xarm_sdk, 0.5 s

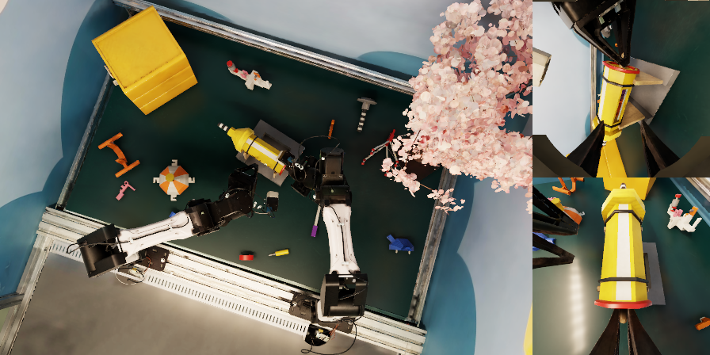R 380 -74 128, 18 68 -71, 97 -26 0, 10. L 331 19 152, 80 -24 -55, -58 -9 -81, 50. Camera 173 -67 1404, 12 4 -99, 30 -95 0
right.set_servo_cartesian([380.1, -74.5, 127.6, 179.9, -44.7, 75.1])
right.set_gripper_position(93)
left.set_servo_cartesian([331.0, 19.4, 152.3, -124.1, -12.0, -98.4])
left.set_gripper_position(469)

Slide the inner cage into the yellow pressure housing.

right.set_servo_cartesian([381.2, -73.3, 128.0, 180.1, -44.7, 74.9])
right.set_gripper_position(221)
left.set_servo_cartesian([331.2, 19.3, 152.2, -124.2, -12.0, -98.3])
left.set_gripper_position(466)
